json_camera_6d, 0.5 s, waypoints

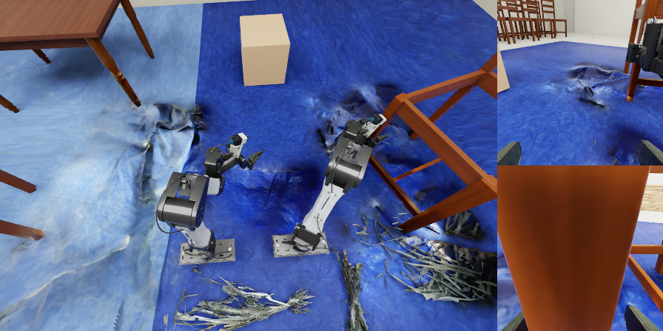R 543 -145 885, 94 -30 16, 34 81 -48, 72. L 18 -80 844, 80 -53 29, 60 68 -41, 92. Camera 957, -2 -49 -87
{"right": {"position": [0.543, -0.145, 0.885], "rotation": [-0.011, -0.507, -0.862, 0.340, 0.809, -0.480], "gripper": 0.072}, "left": {"position": [0.018, -0.080, 0.844], "rotation": [-0.018, -0.501, -0.865, 0.605, 0.684, -0.408], "gripper": 0.092}}

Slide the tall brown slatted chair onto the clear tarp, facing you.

{"right": {"position": [0.537, -0.150, 0.884], "rotation": [-0.010, -0.505, -0.863, 0.370, 0.800, -0.473], "gripper": 0.000}, "left": {"position": [0.018, -0.080, 0.844], "rotation": [-0.018, -0.502, -0.865, 0.604, 0.683, -0.410], "gripper": 0.092}}
